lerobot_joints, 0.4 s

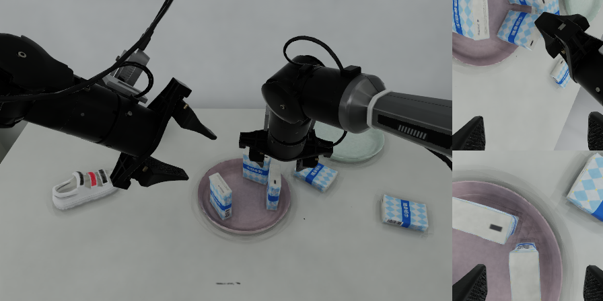R joints 33 117 -95 -17 58 50, 413 -72 106, 35 -6 -94, -16 -99 0, 61. L joints -19 85 -63 -47 47 -24, 318 70 224, 28 -66 -70, 42 -57 71, 64. Camera 15 26 527, 71 0 -70, 0 -100 0
{"right_j1.pos": 33.1, "right_j2.pos": 116.9, "right_j3.pos": -94.5, "right_j4.pos": -17.3, "right_j5.pos": 58.1, "right_j6.pos": 50.5, "right_grip.pos": 65, "left_j1.pos": -18.9, "left_j2.pos": 84.9, "left_j3.pos": -63.1, "left_j4.pos": -46.9, "left_j5.pos": 47.3, "left_j6.pos": -23.8, "left_grip.pos": 69}

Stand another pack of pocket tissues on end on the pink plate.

{"right_j1.pos": 26.2, "right_j2.pos": 111.6, "right_j3.pos": -90.7, "right_j4.pos": -13.0, "right_j5.pos": 61.2, "right_j6.pos": 60.7, "right_grip.pos": 71, "left_j1.pos": -22.7, "left_j2.pos": 88.3, "left_j3.pos": -66.9, "left_j4.pos": -50.3, "left_j5.pos": 46.3, "left_j6.pos": -13.2, "left_grip.pos": 65}
